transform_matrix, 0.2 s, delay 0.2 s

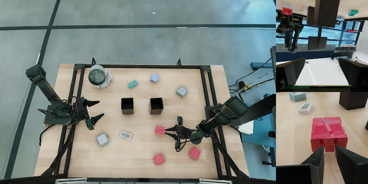R -111 -142 49, 16 91 -37, 98 -18 0, 15. L -10 243 181, 40 -92 -6, 91 40 -14, 80. Camera -302 38 1056, 41 -1 -91, 0 -100 1
right matrix: 0.067 0.985 0.162 -0.111 0.368 -0.175 0.913 -0.142 0.928 -0.002 -0.374 0.049; gripper: 0.015
left matrix: -0.147 0.906 0.397 -0.010 -0.002 0.401 -0.916 0.243 -0.989 -0.136 -0.057 0.181; gripper: 0.080

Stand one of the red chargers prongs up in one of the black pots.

right matrix: 0.073 0.984 0.162 -0.111 0.367 -0.178 0.913 -0.141 0.927 -0.007 -0.374 0.051; gripper: 0.000
left matrix: -0.147 0.907 0.395 -0.010 -0.001 0.399 -0.917 0.243 -0.989 -0.136 -0.058 0.181
